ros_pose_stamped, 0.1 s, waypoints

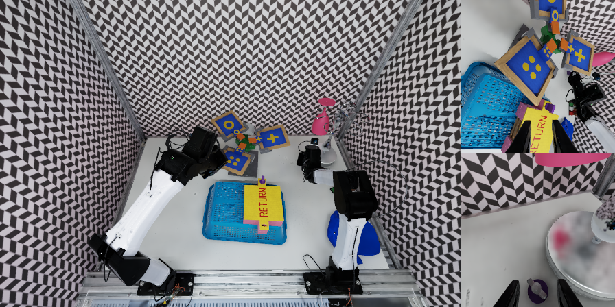R 557 -330 59, 82 -25 -51, -29 -96 0, 39. L 330 95 321, 58 -37 -73, 29 -74 61, 24. Camera -107 58 905, 63 1 -78, -1 -100 -1
right_pose: {position: {x: 0.5566, y: -0.3303, z: 0.0586}, orientation: {x: 0.859, y: -0.127, z: 0.491, w: 0.073}}
right_gripper: {position: 0.0392}
left_pose: {position: {x: 0.3302, y: 0.0947, z: 0.3212}, orientation: {x: 0.898, y: 0.237, z: 0.251, w: 0.271}}
left_gripper: {position: 0.0239}

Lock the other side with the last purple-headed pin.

right_pose: {position: {x: 0.5555, y: -0.3302, z: 0.0570}, orientation: {x: 0.859, y: -0.130, z: 0.489, w: 0.076}}
right_gripper: {position: 0.0404}
left_pose: {position: {x: 0.3304, y: 0.0944, z: 0.3223}, orientation: {x: 0.898, y: 0.237, z: 0.252, w: 0.271}}
left_gripper: {position: 0.0237}
